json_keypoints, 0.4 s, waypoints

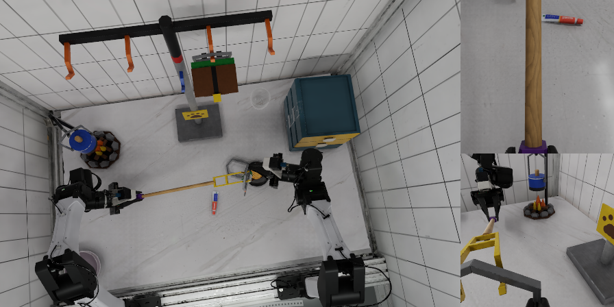R 411 -162 221, 31 94 -15, 95 -32 -4, 4. L 381 230 95, -1 -82 -57, -100 0 2, 20. Camera 283 -74 1164, 19 -3 -98, -14 -99 0
{"right": {"points": [374.1, -274.7, 238.6, 400.1, -158.2, 221.7, 422.8, -165.9, 220.7]}, "left": {"points": [382.5, 328.5, 162.7, 361.3, 229.8, 95.0, 401.1, 229.6, 94.4]}}

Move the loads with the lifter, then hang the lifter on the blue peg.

{"right": {"points": [373.8, -274.1, 233.7, 392.4, -155.3, 216.5, 427.6, -166.9, 214.5]}, "left": {"points": [382.4, 327.8, 163.4, 366.5, 228.9, 95.7, 395.6, 228.8, 95.3]}}
